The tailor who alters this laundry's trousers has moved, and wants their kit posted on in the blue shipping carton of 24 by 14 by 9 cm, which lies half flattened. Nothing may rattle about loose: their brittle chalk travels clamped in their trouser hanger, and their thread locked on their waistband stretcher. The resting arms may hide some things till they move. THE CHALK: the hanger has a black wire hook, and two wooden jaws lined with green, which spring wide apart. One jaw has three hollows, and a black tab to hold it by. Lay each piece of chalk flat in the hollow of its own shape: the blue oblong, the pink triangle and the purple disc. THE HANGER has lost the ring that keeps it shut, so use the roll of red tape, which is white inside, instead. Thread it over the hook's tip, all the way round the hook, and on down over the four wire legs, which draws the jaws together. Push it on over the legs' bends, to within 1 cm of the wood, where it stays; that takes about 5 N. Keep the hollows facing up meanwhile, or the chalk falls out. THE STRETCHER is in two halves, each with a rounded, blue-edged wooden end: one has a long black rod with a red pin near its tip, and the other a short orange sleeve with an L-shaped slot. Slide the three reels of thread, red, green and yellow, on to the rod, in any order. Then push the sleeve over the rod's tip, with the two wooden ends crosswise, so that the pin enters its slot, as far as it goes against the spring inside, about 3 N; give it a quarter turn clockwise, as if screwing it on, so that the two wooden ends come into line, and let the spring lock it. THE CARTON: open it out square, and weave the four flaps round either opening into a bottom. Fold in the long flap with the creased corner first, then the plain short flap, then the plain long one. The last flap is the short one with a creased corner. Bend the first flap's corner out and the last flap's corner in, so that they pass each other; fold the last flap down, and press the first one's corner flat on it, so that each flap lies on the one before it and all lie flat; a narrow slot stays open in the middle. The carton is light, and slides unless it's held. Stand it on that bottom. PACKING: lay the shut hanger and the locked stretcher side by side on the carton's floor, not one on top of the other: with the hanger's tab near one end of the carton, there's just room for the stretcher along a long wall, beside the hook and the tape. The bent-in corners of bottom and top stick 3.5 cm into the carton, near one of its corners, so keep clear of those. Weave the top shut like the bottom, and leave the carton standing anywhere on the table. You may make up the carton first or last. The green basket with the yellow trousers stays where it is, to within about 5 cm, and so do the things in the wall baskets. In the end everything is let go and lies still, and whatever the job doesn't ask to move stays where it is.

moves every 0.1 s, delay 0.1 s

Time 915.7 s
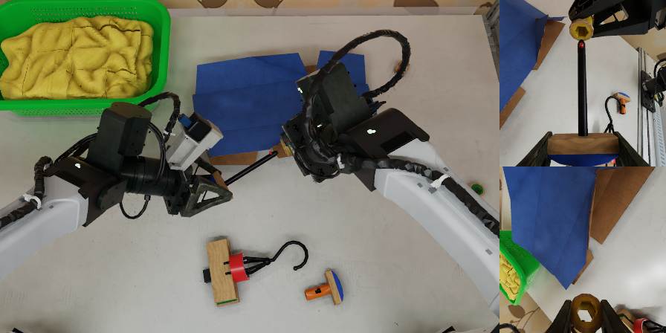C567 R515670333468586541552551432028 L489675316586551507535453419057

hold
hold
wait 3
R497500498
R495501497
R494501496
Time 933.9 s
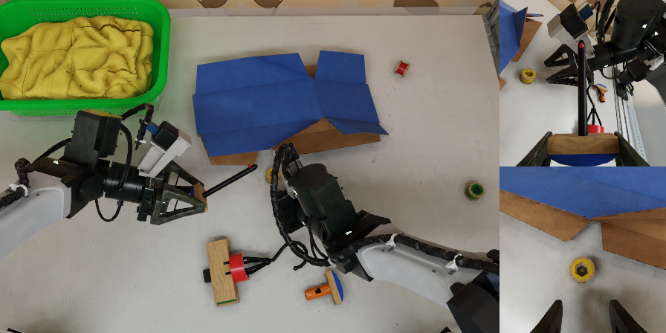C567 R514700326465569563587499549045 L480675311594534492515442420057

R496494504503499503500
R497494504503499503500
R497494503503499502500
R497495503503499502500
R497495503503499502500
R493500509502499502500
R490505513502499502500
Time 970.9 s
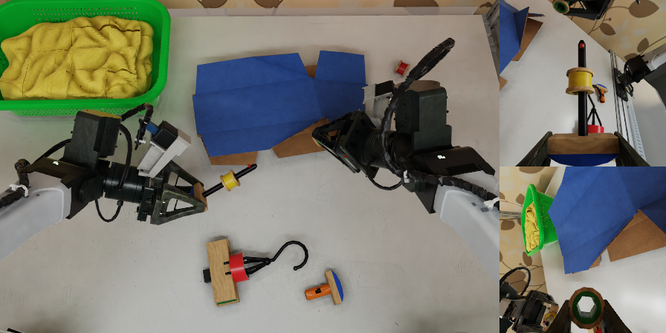C567 R523669335433559544557580479028 L480675311594534493515441421057

R472474483491499511490
R477477485493499509490
R482479487494500508490
R485482490497499506490
R487484491500499505490
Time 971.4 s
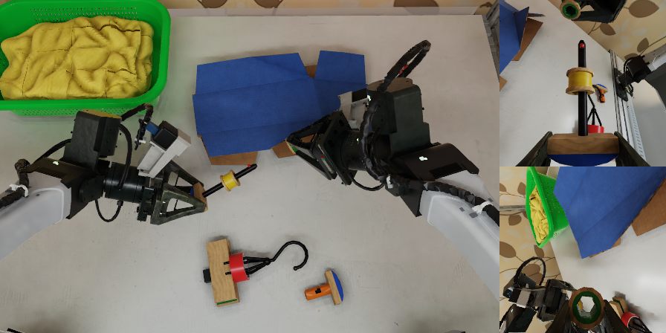C567 R515665331428559537550581470028 L480675311594534493515441421057

R489486493502499504490
R490487494503499503490
R492488496503500503490
R493490497504500502490
R494491498505500502490
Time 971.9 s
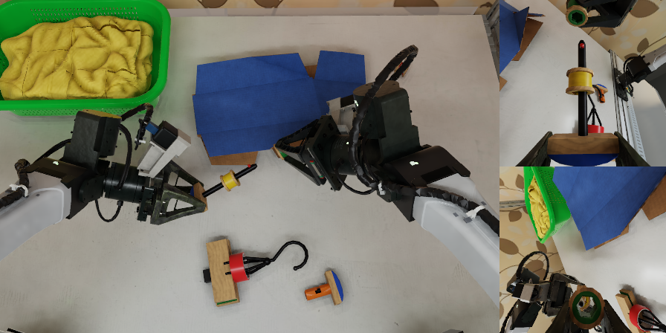C567 R510664328426558534548581466028 L480675311594534493515441421057

R496491499505500501490
R499492500505500501490
R501493500505500501490
R501492500505500501490
R501493500505500501490
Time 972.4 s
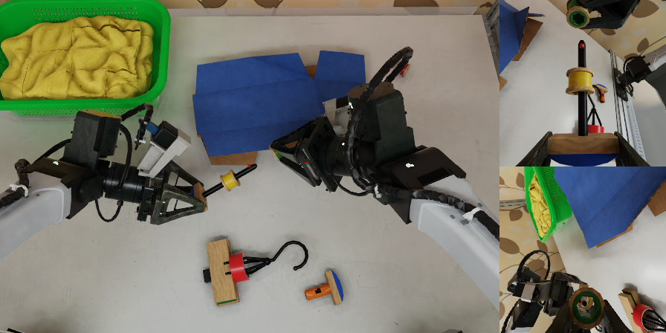C567 R509664327426558534548581466028 L480675311594534493515441421057

R501493500505500501490
R501493500505500501490
R501493500505500501490
R501493500505500501490
R501493499505500501490
R501494499505499501490
R501493499505499501490
R501493499505499501490
R501493499505499501490
R501493499505499501490
R501493499505499501490
R501493499505499501490
R501494500504499500490
R500496501503499500490
hold
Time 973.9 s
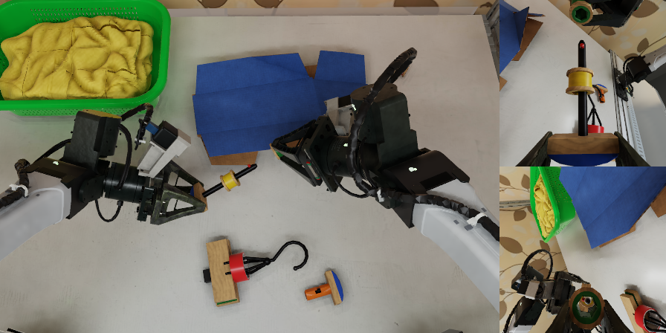C567 R509662327425556536547583468028 L480675311594534493515441421057

hold
hold
R498500499
R495502498
R494502497
R493504496
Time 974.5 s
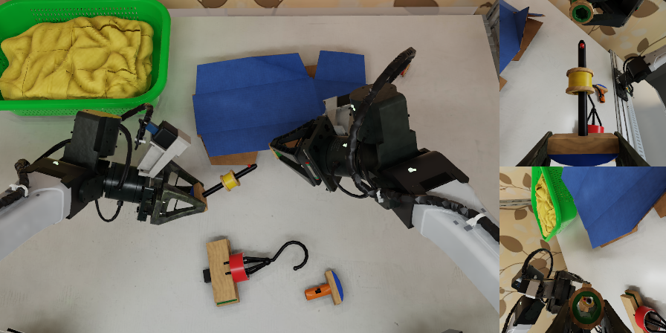C567 R508662327425555536547583470028 L480675311594534493515441421057

R494504497
R494504497
R494503498
R494503498500502500490
R495503498
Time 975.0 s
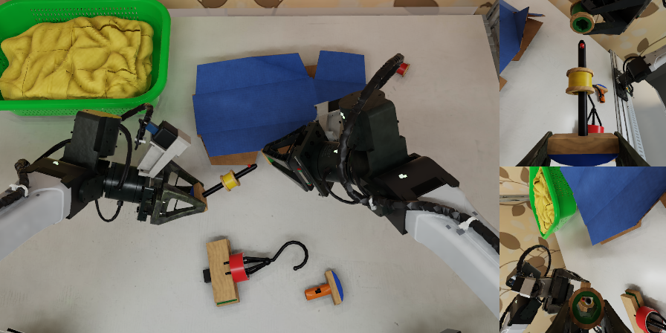C567 R505664325425556535548583471028 L480675311594534493515441421057

R494503498
R494503498
R494502498
R495503498
R494503498500502500490
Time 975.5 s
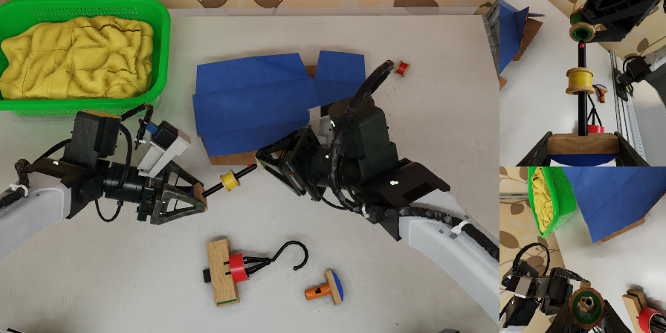C567 R503665324425556535548583471028 L480675311594534493515441421057

R495502498
R495502499
R495501500
R495501500
R495501500
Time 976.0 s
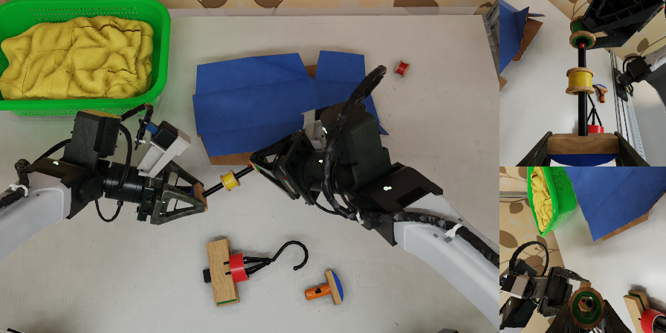C567 R501666323425556536548583472028 L480675311594534493515441421057

R493501499
R491502498
R490503498
R491502498
R491502499
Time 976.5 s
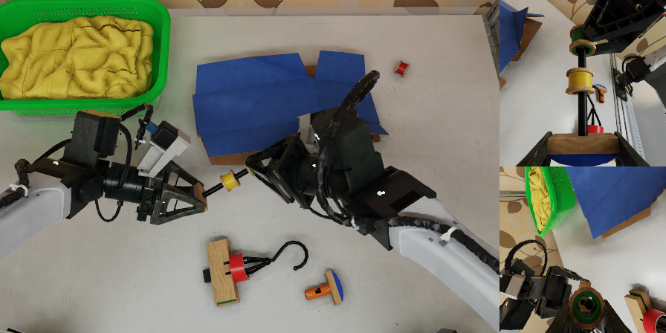C567 R498666321426556536549582471028 L480675311594534493515441421057

R490503499
R489503499
R490503499
R490503500
R489504499
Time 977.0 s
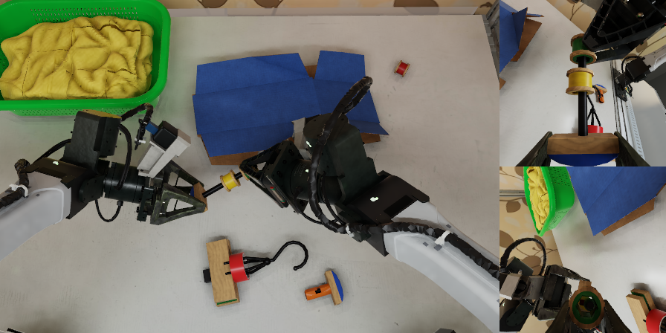C567 R496667320426557537549582471028 L480675311594533492515441421057

R487505498
R489505499
R489505499
R490505500
R489506499
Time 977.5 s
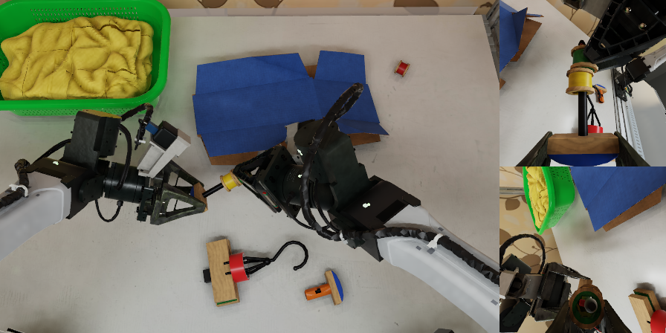C567 R494668318426556536549583472028 L480675311594533492514441421057

R490506499
R493505501
R495504502
R496504502
R496504502
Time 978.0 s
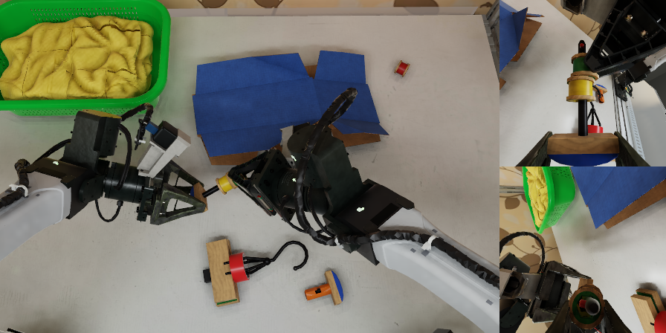C567 R492669318426556537548583472028 L480675311594533492515441421057

R496504502
R496504502
R496504502
R497503502
R498502501
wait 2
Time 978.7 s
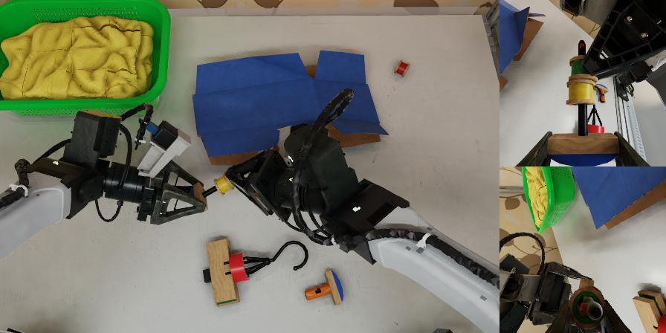C567 R491670318425556537548583471028 L480675311594534493516441421057

hold
R500501500500500500514
R500501500500500500514
R501501500500500500513
R501502500
R502503499
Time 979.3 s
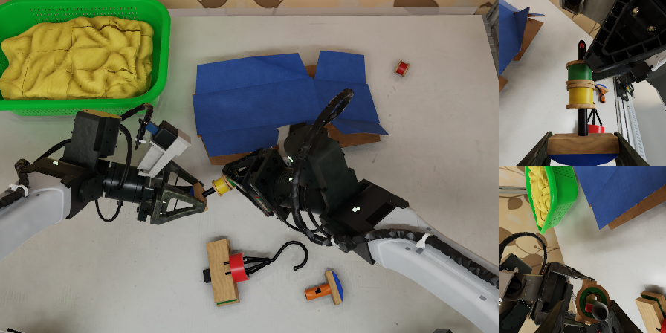C567 R490669318425554537547584472041 L480675311594534493516441421057

R502503499
R514495493
R526486487
R539482490500498496500
R547480495503495493500
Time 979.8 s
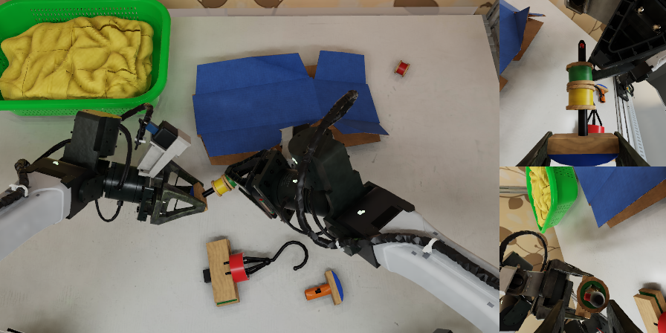C567 R493667317425554538546584473041 L480675311594534493516441421057

R546493507505491488500
R540501514506486485500
R527502510506486487500
R525506512506484486500
R527509512507483485500
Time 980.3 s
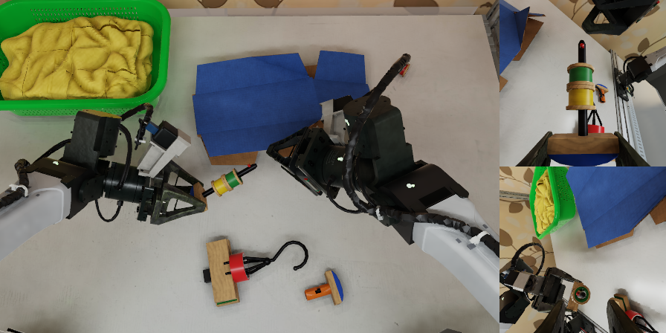C567 R509663324429558539557580483041 L480675311594534493516441421057

R524505511505485488500
R528505514507485488500
R528506513507483487500
R524505511505485489500
R526506513506485488505
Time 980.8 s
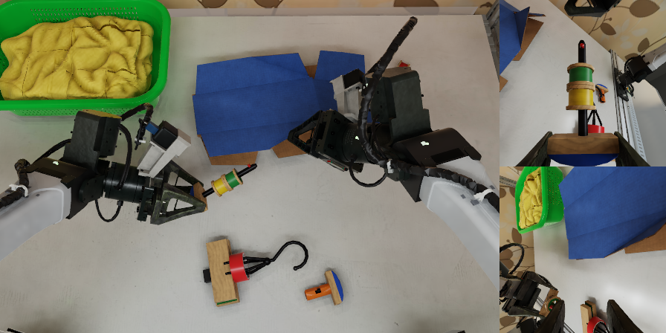C567 R518666334434565536570571501041 L480675311594534493516441421057

R528507512506483487505
R524505510505485490500
R527507512505485489500
R528509512505484488500
R524506510504486490500
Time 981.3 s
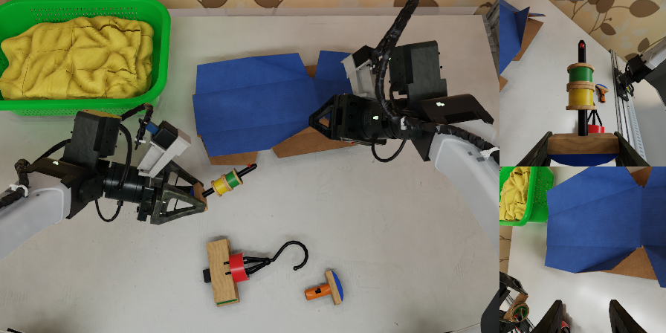C567 R528669343439571535579558519045 L480675311594534493516441421057

R527508512504486490500
R529510511505485488500
R526508510504487490500
R529510512504487489500
R531512513504487487500
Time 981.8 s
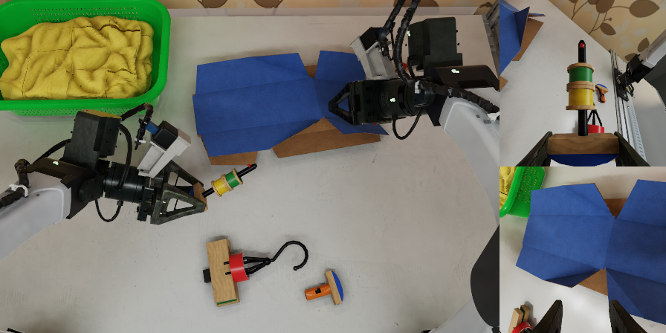C567 R537672353443575534581545537045 L480675311594534493515441421057

R528510511503489489500
R530513511503488488500
R532514512504487487500
R528512511503489489500
R531514512503489488500
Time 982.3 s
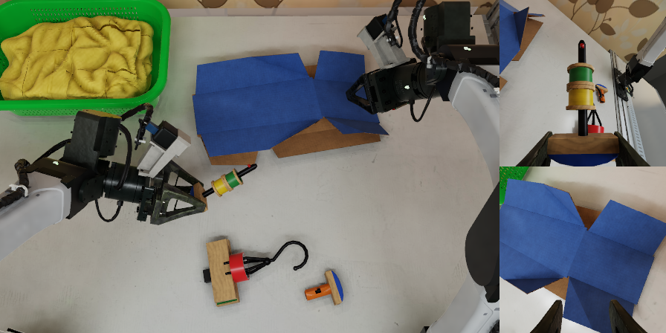C567 R548677364450578537580525554045 L480675311594534493515441421057

R532516512503488487500
R529513511503489489500
R531516511503489488500
R532517512503488488500
R528514511502489489500
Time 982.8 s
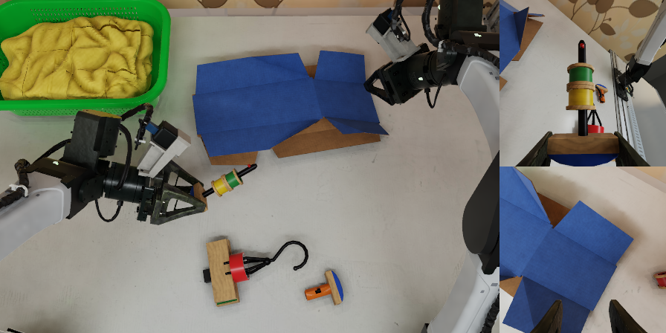C567 R558682373457581540574507566045 L480675311594534493515441421057

R531516512502489488500
R532518512503488488500
R529516509502489489500
R530519510502489489500
R529518510502490490500
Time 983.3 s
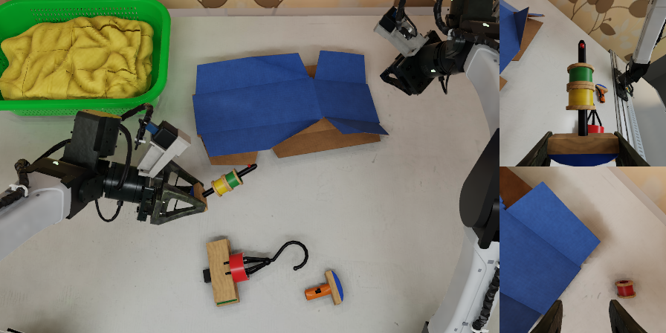C567 R567687382463582543566491575045 L480675311594534493515441421057

R527516511502490490500
R522513505501493493500
R519511502500494495500
R516510501499496496500
R515510502498497497500
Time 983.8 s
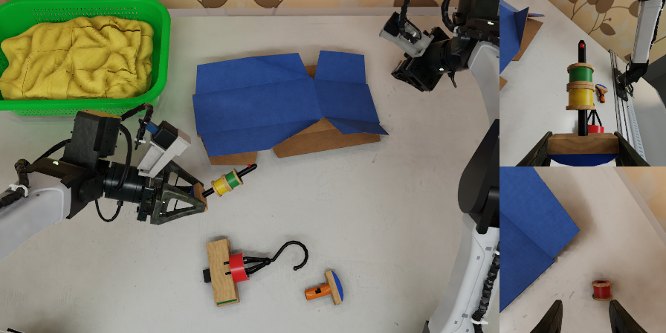C567 R574692388467583545555478580045 L480675311594534493515441421057

R515511501497498498500
R514511498497499498500
R513510496496499499500
R512509496496499499500
R512509497496499499500
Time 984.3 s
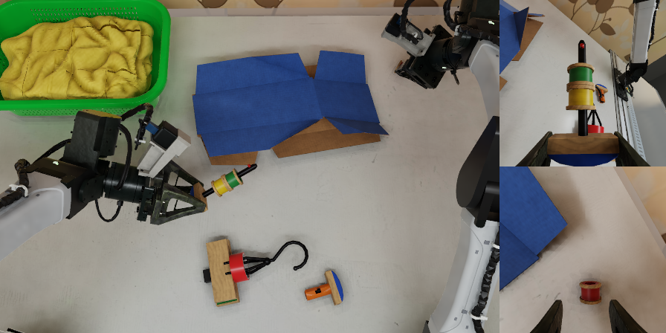C567 R577695391468583546552475581045 L480675311594534493515441421057

R511509495496500499500
R510508493495500500500
R509506492495501501500
R508505492495501501500
R508505491495501501500
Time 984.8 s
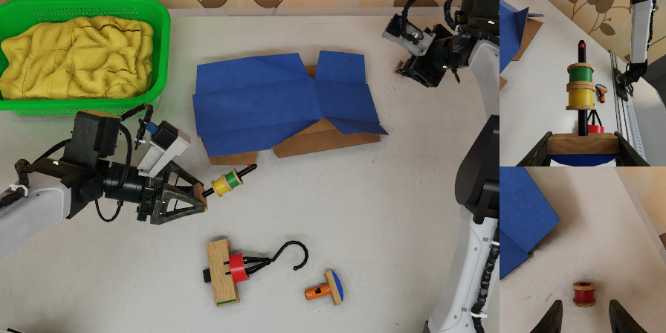C567 R578696393469583547551473582045 L480675311594534493515441421057

R507505491495501501500
R507505491495501501500
R507505491495501501500
R507505491495501501500
R507505490495501501500
R506505491495501501500
R503504492495501501500
R500504492495500501500
R499504493495500501500
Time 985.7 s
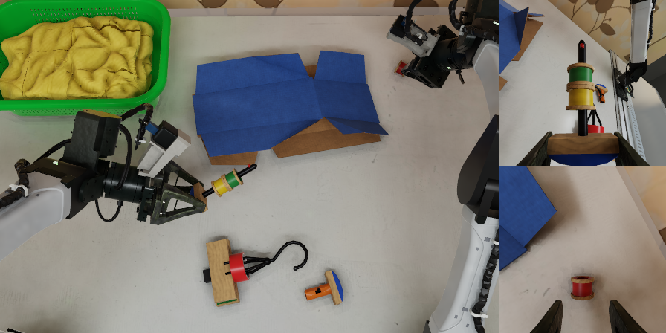C567 R580696392469583547551473582045 L480675311594534493515441421057

R499504493496500501500
R499503493496500501500
R499504492496500501500
R499504492496500501500
R499504492496500501500
R499504492496500501500
R499504492496500501500
R499504493496500501500
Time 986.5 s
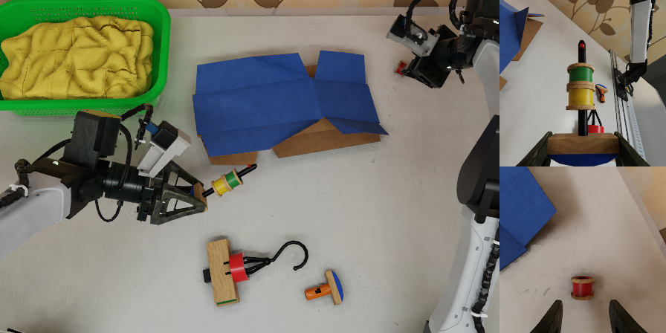C567 R580697392469583546551474582045 L480675311594534493515441421057

R499503494497500501500
R500502496
R500501498
R500501498
R501508502
R502513505499501501500
R502516508
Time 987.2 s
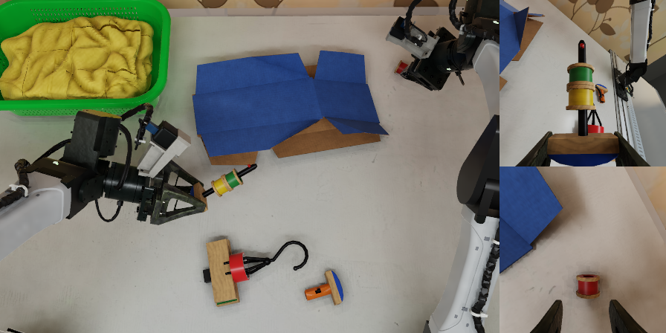C567 R580699391469584543551477583045 L480675311594534493515441421057

R502515509
R502508509
R501503510
R501501511
R500502511
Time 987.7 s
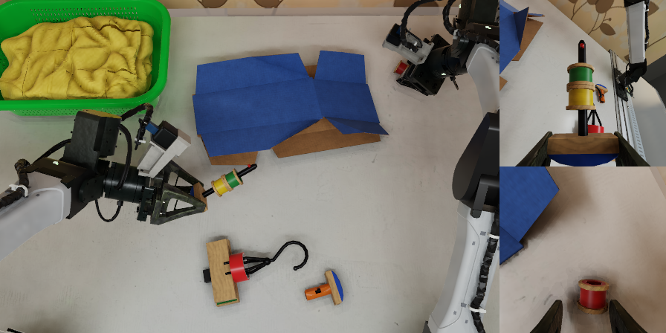C567 R580704392468585542551478583045 L480675311594534493515441421057

R499504510
R498504510
R498501509
R499500508
R499500506
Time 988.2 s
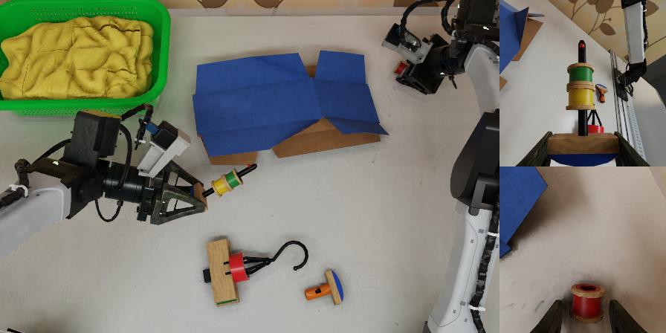C567 R580706393468585542551478583045 L480675311594534493515441421057

R500500506
R500500506
R500500505
R499500505
R499500505
R499500505
R500501505
R499500505
R499500505
R499500505
R500500505
R499500505
R499500505
R499500505
R500500505
R500500505
R499500504
R499500504
R499500504
R499500503
R499500503
R499500503
R499501503500501500460
R499501503500501500460
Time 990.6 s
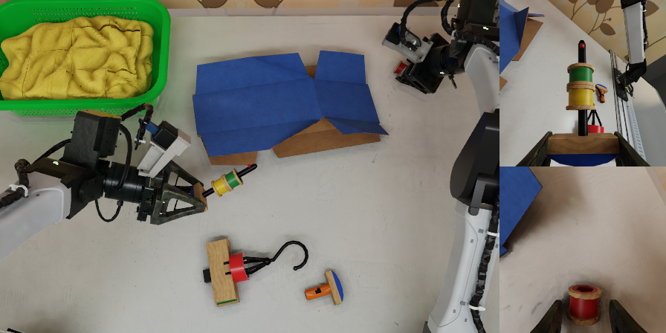C567 R580706394468585543552478582037 L480675311594534493515441421057

R499500503500501500473
R499500502500501500473
R499500502500500500473
R492484493501498499490
R485468484502495498490
R475464474503491496490
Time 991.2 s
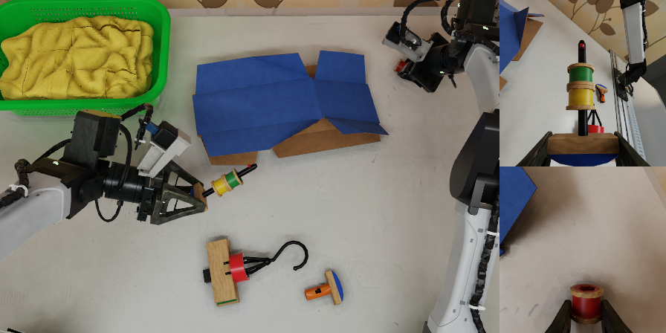C567 R580706394469585543552478582029 L480675311594534493515441421057

R467459469505486495490
R463456472509484494490
R473461485510487495490
R475465485510487495490
R475468482510486494490
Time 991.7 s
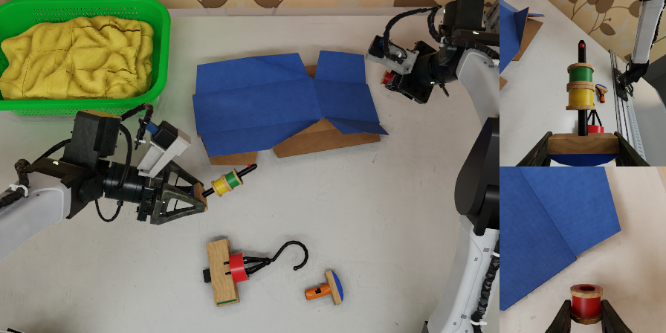C567 R569698383466586539540475588029 L480675311594534493515441421057

R470469473509484494490
R475469481509487495490
R474466483511487495490
R474467480511486494490
R470469472509485494490
